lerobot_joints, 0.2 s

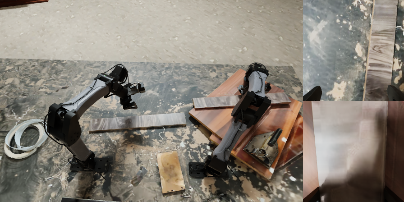R joints -26 136 125 -73 22 57, 405 -585 73, -10 -36 -93, -99 -7 13, 79. L joints -24 98 83 -54 24 47, 327 96 146, 11 -49 -87, -97 -24 1, 92. Camera -116 -23 897, 51 2 -86, 4 -100 0
{"right_j1.pos": -26.3, "right_j2.pos": 136.0, "right_j3.pos": 124.9, "right_j4.pos": -73.2, "right_j5.pos": 22.1, "right_j6.pos": 56.9, "right_grip.pos": 86, "left_j1.pos": -24.4, "left_j2.pos": 98.4, "left_j3.pos": 82.8, "left_j4.pos": -54.3, "left_j5.pos": 24.1, "left_j6.pos": 47.0, "left_grip.pos": 100}

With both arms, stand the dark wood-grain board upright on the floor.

{"right_j1.pos": -24.8, "right_j2.pos": 133.5, "right_j3.pos": 120.8, "right_j4.pos": -73.8, "right_j5.pos": 20.8, "right_j6.pos": 57.8, "right_grip.pos": 60, "left_j1.pos": -29.0, "left_j2.pos": 102.4, "left_j3.pos": 85.7, "left_j4.pos": -49.3, "left_j5.pos": 23.0, "left_j6.pos": 41.9, "left_grip.pos": 100}
